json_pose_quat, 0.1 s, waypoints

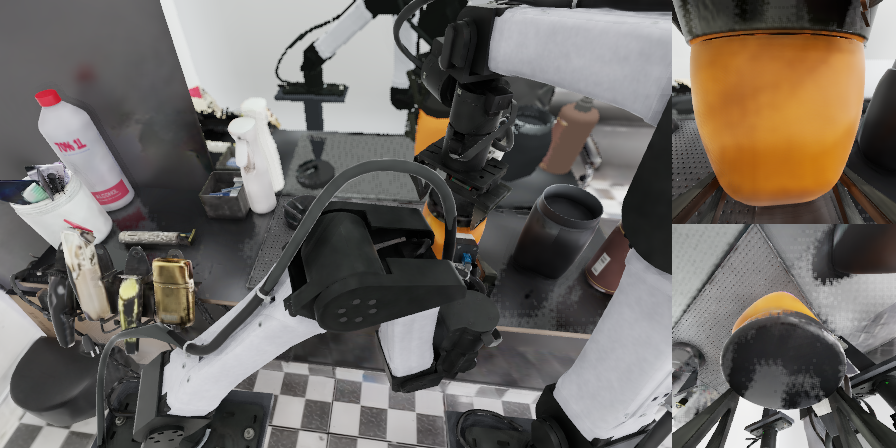R 299 -117 163, 1 1 -100, -66 -75 -1, 87. L 295 -133 52, 100 -7 -3, -7 -100 -2, 90. Camera -105 -2 539, 69 10 -72, 10 -99 -4
{"right": {"position": [0.299, -0.117, 0.163], "rotation": [0.005, -0.937, 0.351, -0.003], "gripper": 0.087}, "left": {"position": [0.295, -0.133, 0.052], "rotation": [0.017, 0.716, -0.029, 0.697], "gripper": 0.090}}

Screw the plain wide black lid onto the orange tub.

{"right": {"position": [0.299, -0.118, 0.163], "gripper": 0.092}, "left": {"position": [0.296, -0.133, 0.051], "rotation": [0.014, 0.716, -0.027, 0.698], "gripper": 0.092}}
